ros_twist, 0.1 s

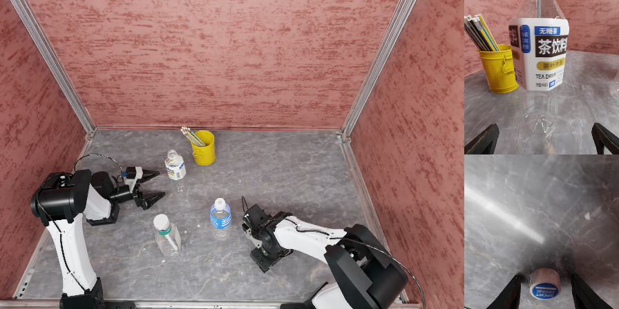R 161 -179 14, 0 0 -100, 63 -78 0, 50. L 402 197 78, 38 -92 -5, -92 -39 2, 91. Camera -121 -62 886, 63 0 -77, 1 -100 1

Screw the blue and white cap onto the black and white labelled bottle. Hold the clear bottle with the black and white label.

right_twist: {linear: {x: 0.000, y: 0.000, z: 0.000}, angular: {x: 0.00, y: 0.00, z: 0.00}}
right_gripper: {position: 0.049}
left_twist: {linear: {x: 0.001, y: 0.006, z: 0.000}, angular: {x: 0.03, y: 0.01, z: 0.03}}
left_gripper: {position: 0.091}
